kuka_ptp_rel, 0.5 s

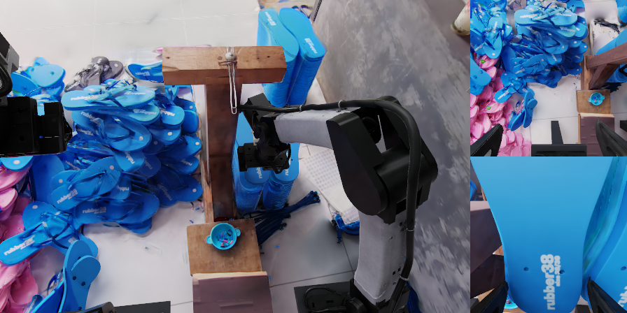R joints 21 122 71 -32 0 20, 364 -95 224, 11 5 -99, 3 -100 -5, 79. L joints 13 77 98 -85 6 11, 271 285 579, 45 0 -89, 1 -100 1, 92. Camera 23 41 951, 46 -9 -88, -10 -99 5

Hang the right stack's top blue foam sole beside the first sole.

R: PTP_REL {A1 -1.09, A2 6.18, A3 10.52, A4 -10.22, A5 -1.23, A6 -1.48}
R: GRIP(79.5)
L: GRIP(91.8)
